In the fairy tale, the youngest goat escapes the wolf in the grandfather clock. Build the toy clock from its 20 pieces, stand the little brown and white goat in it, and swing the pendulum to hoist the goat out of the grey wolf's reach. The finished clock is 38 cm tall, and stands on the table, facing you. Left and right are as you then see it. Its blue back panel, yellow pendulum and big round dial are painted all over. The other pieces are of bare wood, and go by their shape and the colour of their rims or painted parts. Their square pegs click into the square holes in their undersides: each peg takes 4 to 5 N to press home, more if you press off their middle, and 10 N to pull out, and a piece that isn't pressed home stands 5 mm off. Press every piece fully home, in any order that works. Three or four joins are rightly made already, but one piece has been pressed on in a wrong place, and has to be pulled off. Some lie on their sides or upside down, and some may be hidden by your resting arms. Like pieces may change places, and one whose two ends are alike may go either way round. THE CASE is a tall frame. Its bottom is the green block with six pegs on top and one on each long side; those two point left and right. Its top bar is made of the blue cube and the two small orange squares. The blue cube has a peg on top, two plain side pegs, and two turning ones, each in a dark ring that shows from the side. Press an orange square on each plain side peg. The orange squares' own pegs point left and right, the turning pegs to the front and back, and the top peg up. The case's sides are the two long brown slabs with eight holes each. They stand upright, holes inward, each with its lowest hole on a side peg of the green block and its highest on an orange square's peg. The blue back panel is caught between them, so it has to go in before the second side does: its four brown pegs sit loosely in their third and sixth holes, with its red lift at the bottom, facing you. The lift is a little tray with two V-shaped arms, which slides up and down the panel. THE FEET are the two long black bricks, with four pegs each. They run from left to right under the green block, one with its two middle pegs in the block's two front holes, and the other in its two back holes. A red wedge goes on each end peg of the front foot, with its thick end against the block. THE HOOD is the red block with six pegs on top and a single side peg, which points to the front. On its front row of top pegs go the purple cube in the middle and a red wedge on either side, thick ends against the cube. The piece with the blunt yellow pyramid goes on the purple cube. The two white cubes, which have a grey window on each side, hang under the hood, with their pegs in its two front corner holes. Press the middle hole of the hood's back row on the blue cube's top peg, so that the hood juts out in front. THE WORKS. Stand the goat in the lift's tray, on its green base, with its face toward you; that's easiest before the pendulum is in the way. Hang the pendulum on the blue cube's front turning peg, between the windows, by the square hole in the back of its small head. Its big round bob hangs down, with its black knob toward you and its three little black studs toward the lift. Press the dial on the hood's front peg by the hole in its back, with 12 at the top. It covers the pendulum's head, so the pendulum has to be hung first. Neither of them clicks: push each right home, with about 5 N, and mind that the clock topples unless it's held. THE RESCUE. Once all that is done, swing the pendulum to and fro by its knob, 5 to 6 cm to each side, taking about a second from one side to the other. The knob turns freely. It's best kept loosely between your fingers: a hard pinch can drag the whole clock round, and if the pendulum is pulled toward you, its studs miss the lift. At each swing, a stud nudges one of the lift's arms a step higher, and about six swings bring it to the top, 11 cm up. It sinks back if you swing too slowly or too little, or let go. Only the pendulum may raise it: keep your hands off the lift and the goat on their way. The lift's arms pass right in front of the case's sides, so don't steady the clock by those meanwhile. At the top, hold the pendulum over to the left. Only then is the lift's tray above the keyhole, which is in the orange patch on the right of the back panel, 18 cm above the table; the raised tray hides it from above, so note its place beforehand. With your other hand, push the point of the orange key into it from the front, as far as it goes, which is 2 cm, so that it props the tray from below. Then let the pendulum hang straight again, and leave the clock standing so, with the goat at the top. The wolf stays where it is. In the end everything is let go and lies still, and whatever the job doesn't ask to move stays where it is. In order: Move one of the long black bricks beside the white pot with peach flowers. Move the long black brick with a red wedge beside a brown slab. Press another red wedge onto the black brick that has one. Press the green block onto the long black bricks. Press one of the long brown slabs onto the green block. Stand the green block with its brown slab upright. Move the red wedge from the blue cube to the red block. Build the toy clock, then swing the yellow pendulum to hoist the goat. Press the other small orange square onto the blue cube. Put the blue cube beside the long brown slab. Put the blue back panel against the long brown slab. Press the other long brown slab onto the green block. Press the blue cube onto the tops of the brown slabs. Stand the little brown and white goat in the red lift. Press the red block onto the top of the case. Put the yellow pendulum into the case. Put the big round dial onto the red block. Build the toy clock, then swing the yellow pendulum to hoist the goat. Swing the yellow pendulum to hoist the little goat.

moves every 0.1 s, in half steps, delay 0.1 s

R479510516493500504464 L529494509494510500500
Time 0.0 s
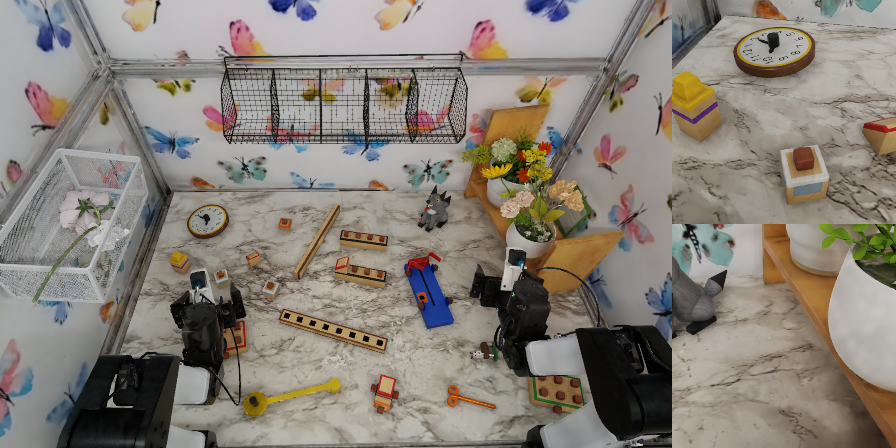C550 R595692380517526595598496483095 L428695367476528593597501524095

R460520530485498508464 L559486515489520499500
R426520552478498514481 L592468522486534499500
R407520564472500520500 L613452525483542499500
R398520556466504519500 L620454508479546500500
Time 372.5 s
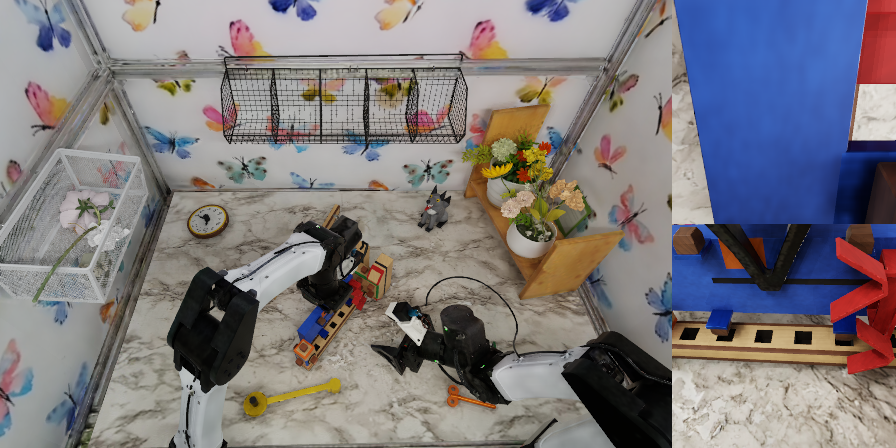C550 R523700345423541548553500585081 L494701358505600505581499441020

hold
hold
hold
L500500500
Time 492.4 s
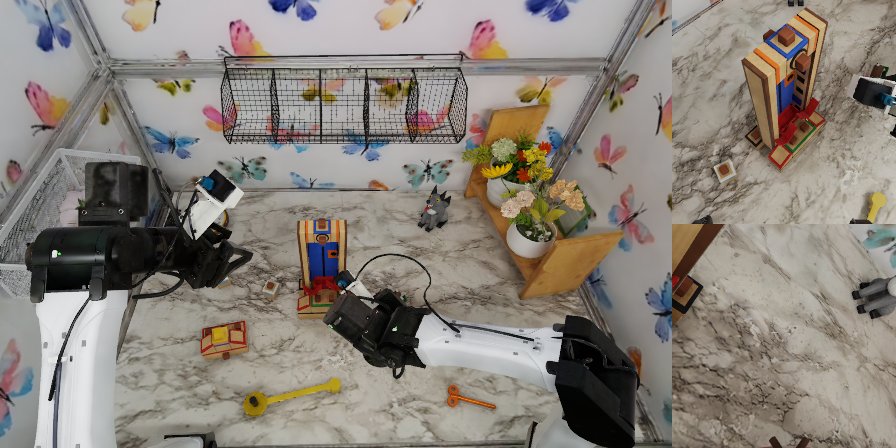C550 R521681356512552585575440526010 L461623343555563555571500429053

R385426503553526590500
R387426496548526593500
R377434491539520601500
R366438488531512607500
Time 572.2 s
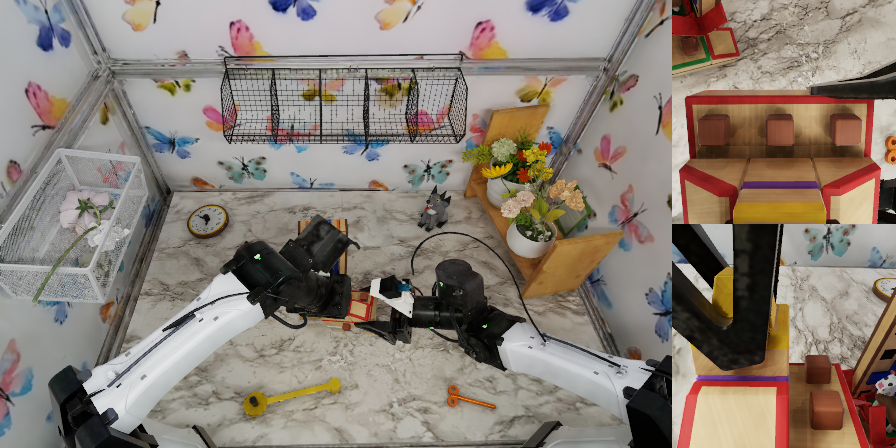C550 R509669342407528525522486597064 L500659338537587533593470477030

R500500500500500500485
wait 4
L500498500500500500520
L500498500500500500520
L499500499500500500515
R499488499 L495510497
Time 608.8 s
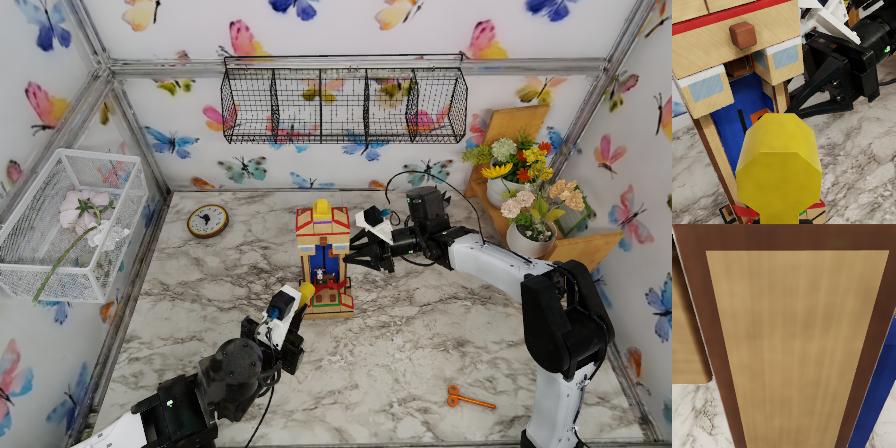C550 R502669374403525498498501600031 L484651333545518587587511453011

R500500500501500501486
hold
hold
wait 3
L502488520508486488490
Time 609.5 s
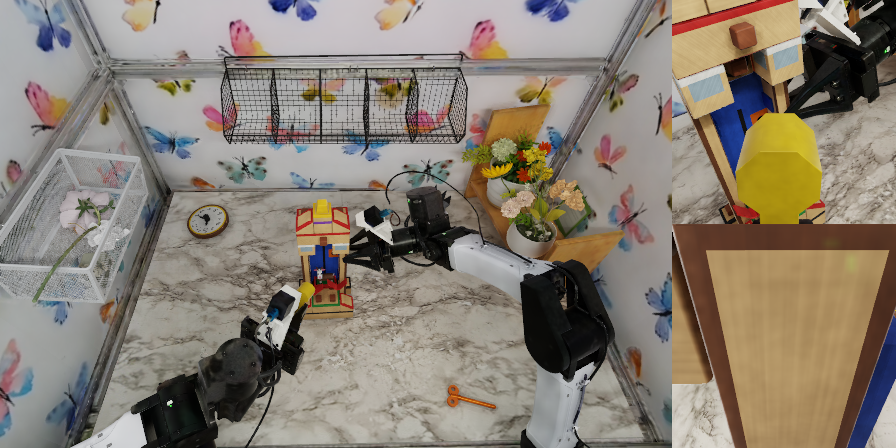C550 R502669374403525498498500600031 L484651333545518587587511453011

L502478538514470477490
L505480557521450463490
L505484568524436452490
L505500568523432453490
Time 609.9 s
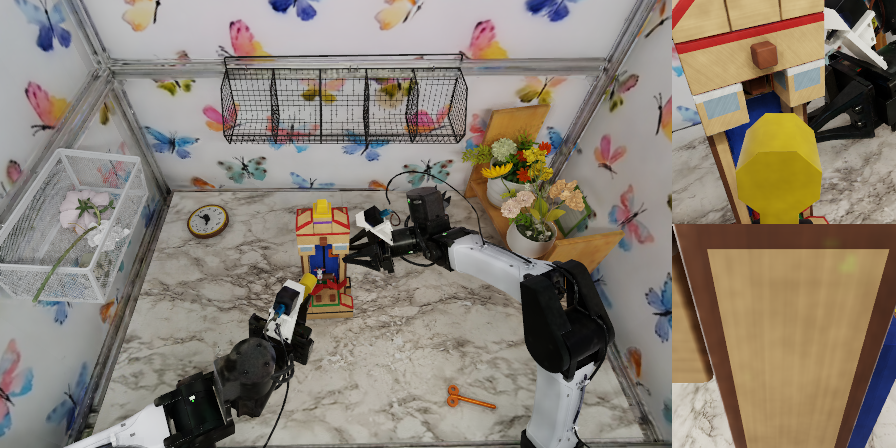C550 R502669374403525498498500600031 L486651338534510594593508465011

L503506564521432454490
L505506554518444463490
L509508546513456472490
L508500536508470482490
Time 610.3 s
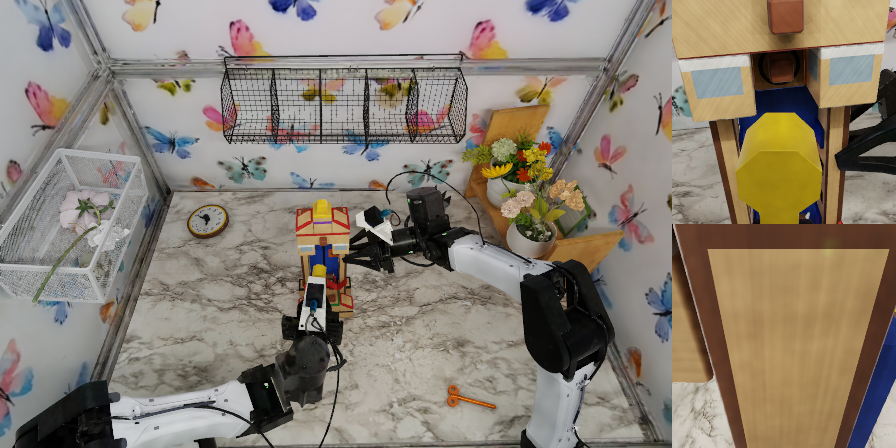C550 R502669374403525498498500600031 L491660348506502600600504494011

L514496531505480490490
L509492519505488493490
L503494513502494496490
L500494508
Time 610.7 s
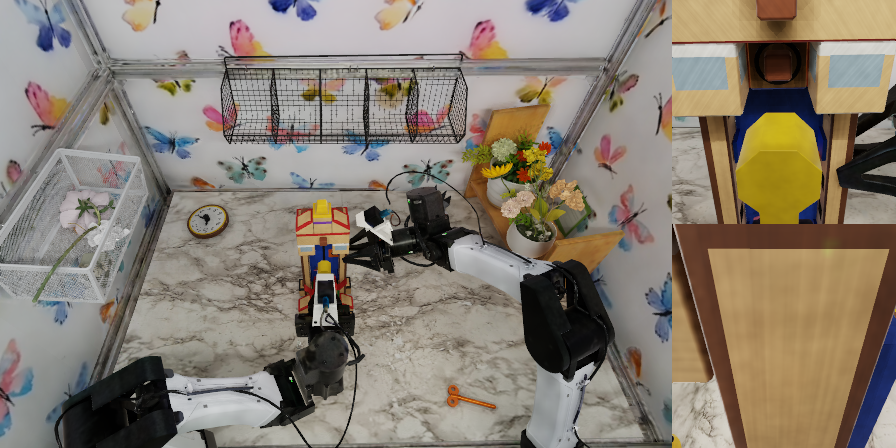C550 R502669374403524498498500600031 L493661351497499600600500503011

L500494508
L502504506
L504514502
L503516503
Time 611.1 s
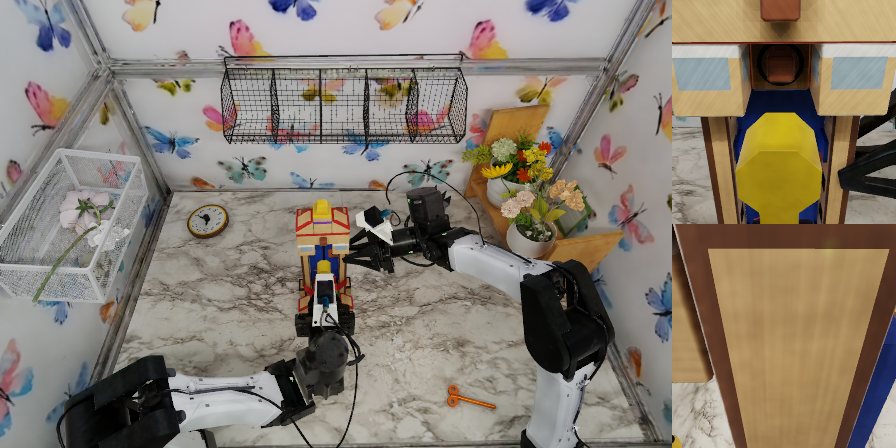C550 R502669374403524498498500600031 L493661351496499600600499504011

L501516504
L498514504
L498514504
L498514504
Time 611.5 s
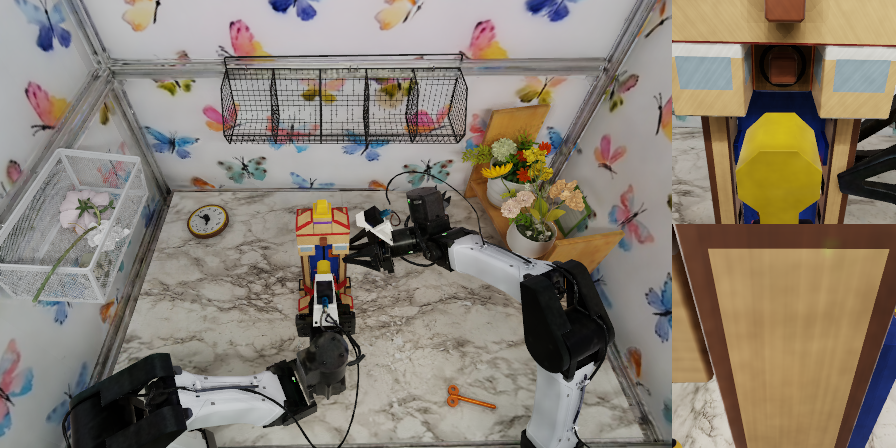C550 R502669374403524498498500600031 L493661352495498600600497505011

L500516503
L500516503
L500516503
L500516503
L501516504
L500516503
L500512503
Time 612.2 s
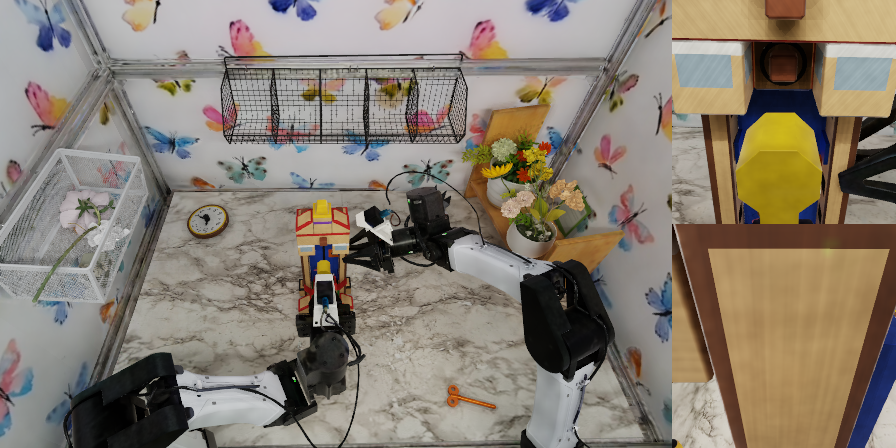C550 R502669374403524498498500600031 L493662352495498600600497505011

L500510503
L500510503
L501510501
L501510501
L501508501
L500508503
L499508501
L500508503
L500508503
L500508503
L500488497
L499468493
L500464508
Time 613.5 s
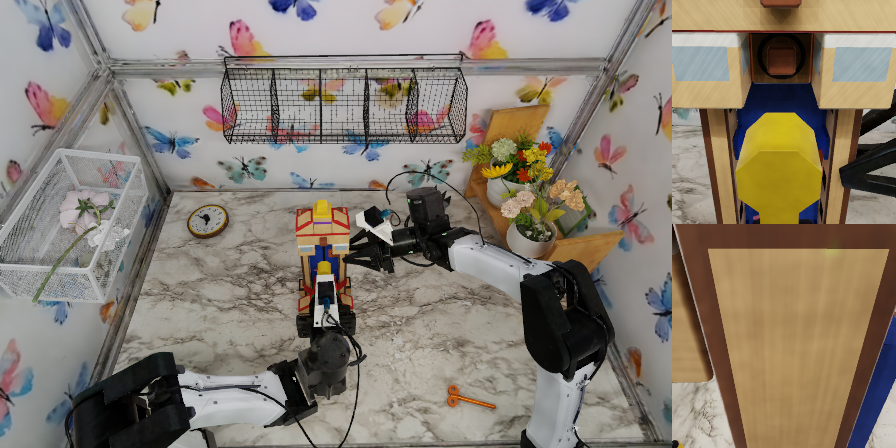C550 R502669374403524498498500600031 L493662352495499600600499505011

L503464521
L508476530
L507490526
L508494525
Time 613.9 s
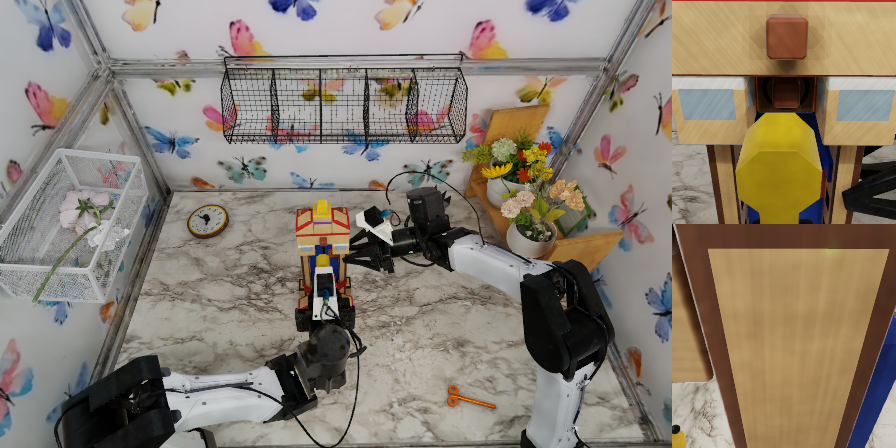C550 R502669374403524498498500600031 L493658353494499600600499506011

L513494523
L511492525
L510492520
L510490515
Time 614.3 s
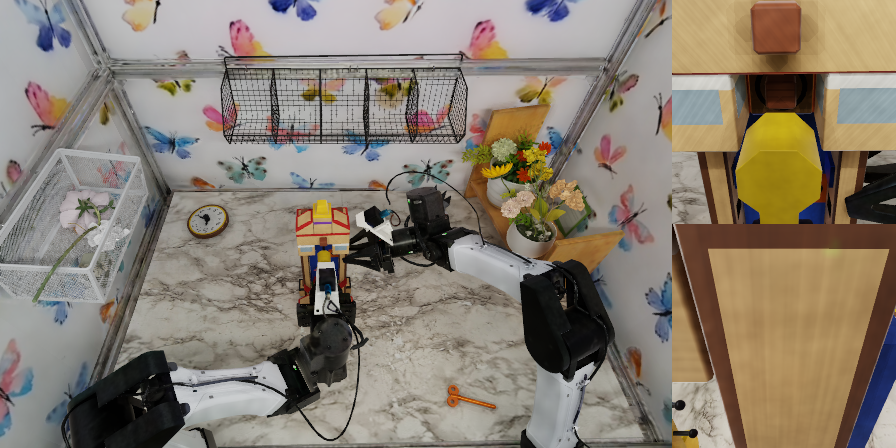C550 R502669374403524498498500600031 L493660356494500600600500506011

L504486507
L498482504503502495490
L497482503503500495490
L497482503503500495490
L497482503503500495490
L497482503503502495490
L497482503503502495490
L497482503503502495490
L497482503503500495490
L497484503
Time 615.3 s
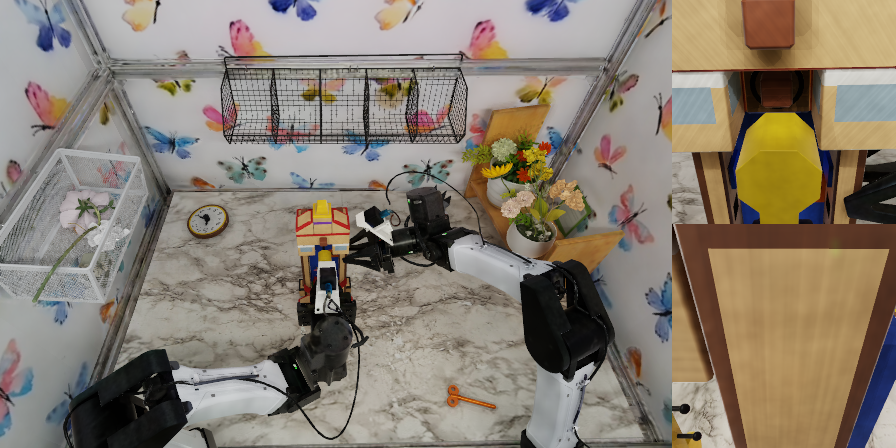C550 R502669374403524498498500600031 L494660356494500600600501506011

L497486503
L497486503
L497486503
L497486503
L498488504
L498488504
L500488503
L501488501
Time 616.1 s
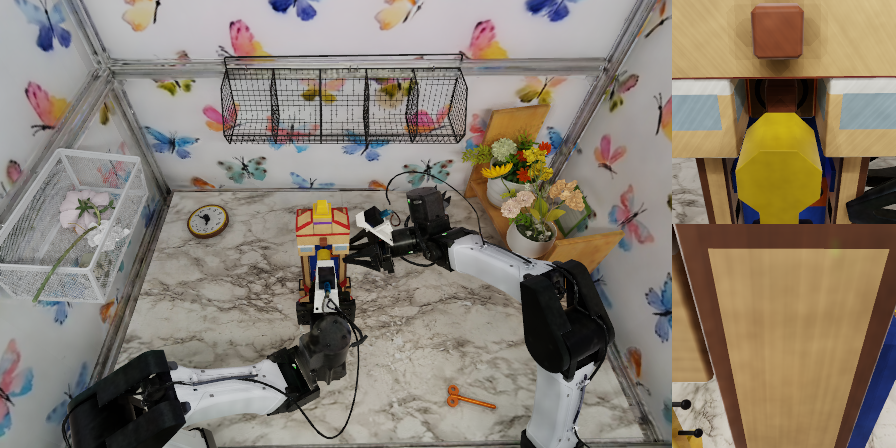C550 R502669374403524498498500600031 L493659356494500600600500506011

L501488501
L501488501
L501488501
L501488501
L501490501
L501492501
L501494501
L501494501
L501494501
L501494501
L501494501
L501494501
L501494501
L501494501
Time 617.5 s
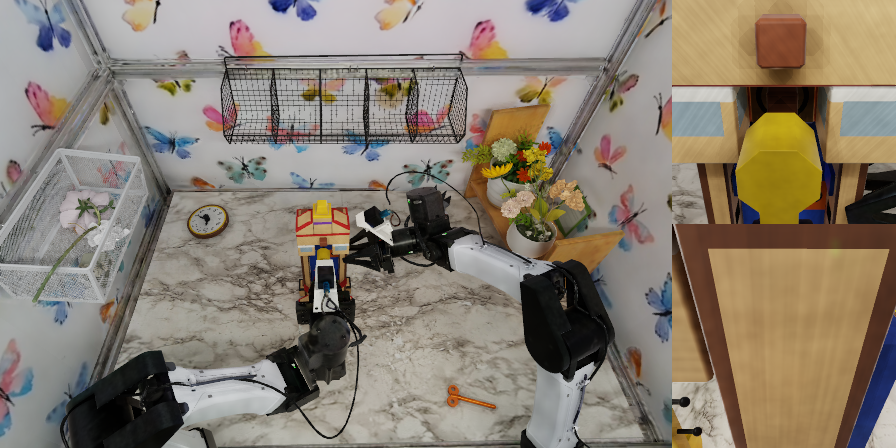C550 R502669374403524498498500600031 L493659356494499600600499506011

hold
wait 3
L500500506
L500500508
L499500511
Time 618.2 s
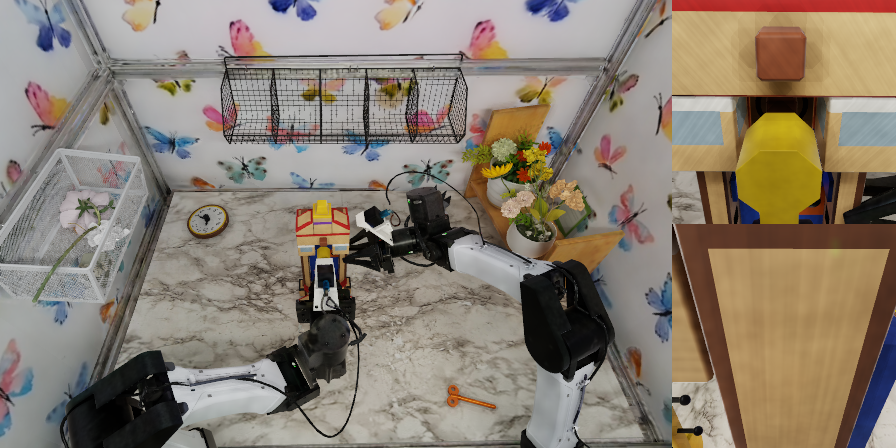C550 R502669374403524498498500600031 L493658357494499600600498506011

L501502513
L503504513
L503506513
L506510513
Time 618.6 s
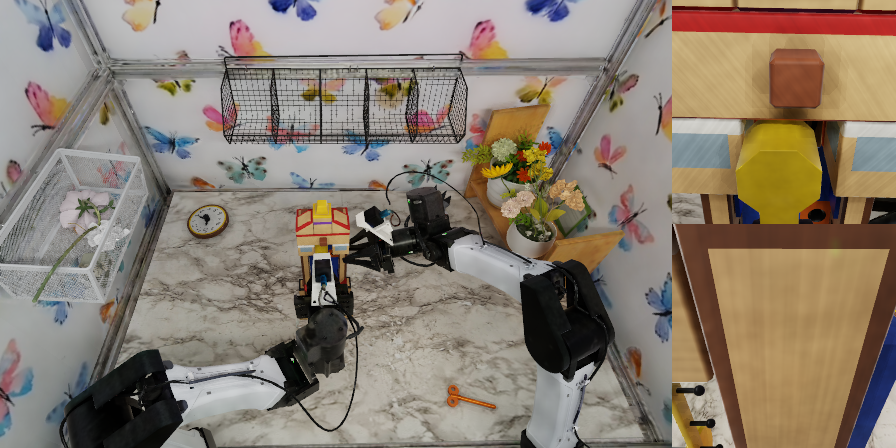C550 R502669374403524498498500600031 L492657359494498600600497506011

L505512514
L505510512
L507512507
L507512505
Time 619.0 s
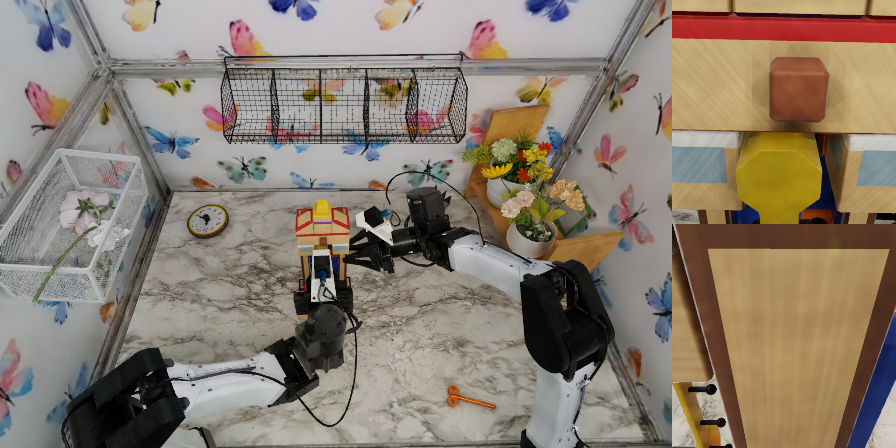C550 R502669374403525498498500600031 L492656360494498600600497506011

L505512503
L505512503
L505512503
L505512503
L505512503
L505512503
L504510502
L501506501
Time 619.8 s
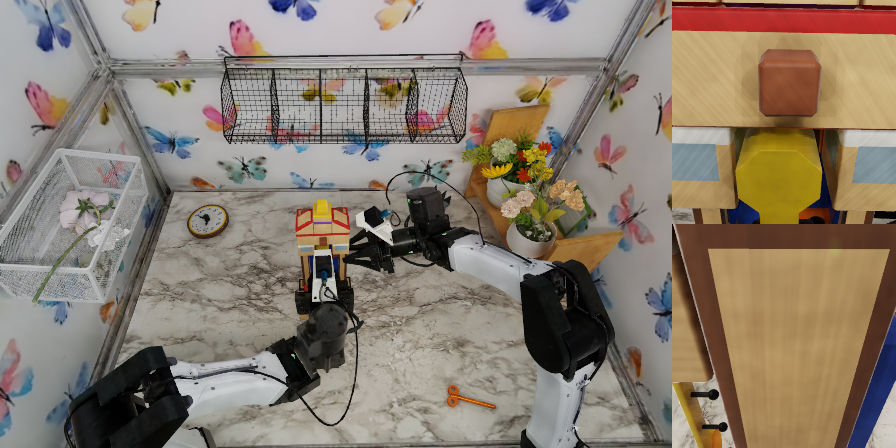C550 R502669374403525498498500600031 L493657361494499600600497506011

hold
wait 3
L501502501501500501490
hold
L500502503
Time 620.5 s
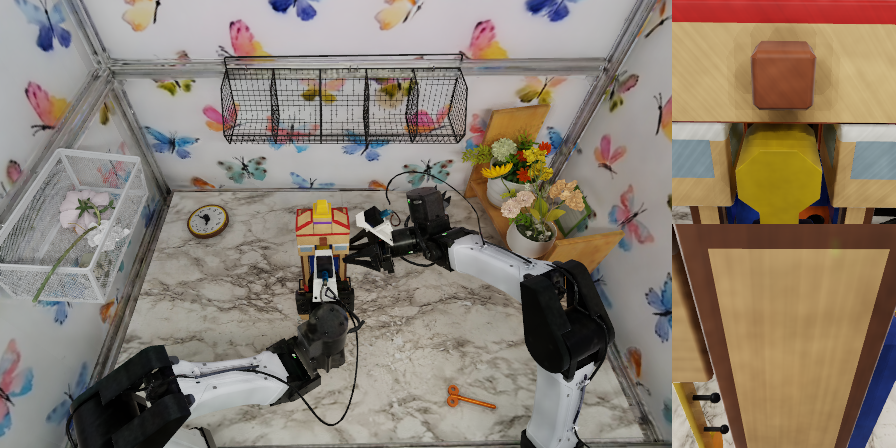C550 R502669374403525498498500600031 L493658361494499600600498506011

hold
hold
hold
hold
